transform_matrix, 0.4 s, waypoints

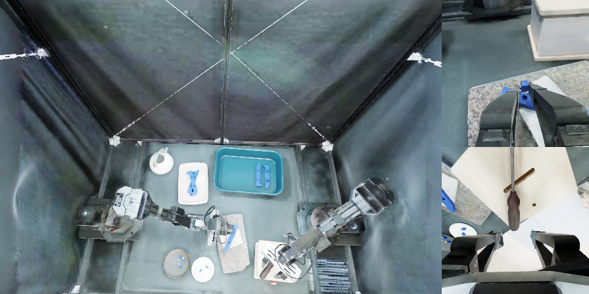R -209 -191 173, -28 23 -93, -65 -76 1, 46. L -45 -54 65, -9 -94 -34, -100 9 0, 8. Camera -219 19 1258, 45 -1 -89, 2 -100 2
right matrix: 0.705 -0.653 -0.278 -0.209 -0.611 -0.758 0.231 -0.191 -0.361 0.007 -0.933 0.173; gripper: 0.046
left matrix: -0.028 -0.996 -0.086 -0.045 -0.341 0.091 -0.936 -0.054 0.940 0.003 -0.342 0.065; gripper: 0.008

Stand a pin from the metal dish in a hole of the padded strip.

right matrix: 0.705 -0.653 -0.277 -0.209 -0.611 -0.758 0.231 -0.191 -0.361 0.007 -0.933 0.173
left matrix: -0.029 -0.996 -0.089 -0.046 -0.349 0.093 -0.933 -0.053 0.937 0.004 -0.350 0.061; gripper: 0.001
